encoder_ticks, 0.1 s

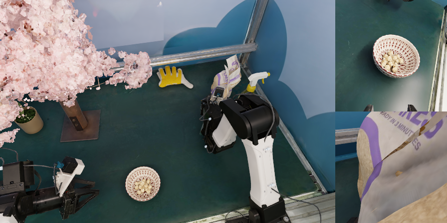R joints 10 127 43 77 41 4, 475 -336 59, 84 -53 -11, -53 -85 1, 67. L joints 0 53 29 -43 58 42, 173 164 138, 21 -85 -49, -86 -40 32, 34. Camera -98 11 807, 59 -14 -80, -22 -98 1
2159,3494,2536,2919,2514,2097,67,2046,2647,2382,1556,2705,2524,34

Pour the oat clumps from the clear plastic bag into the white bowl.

2171,3421,2518,2934,2524,2099,25,2046,2647,2382,1556,2705,2524,34
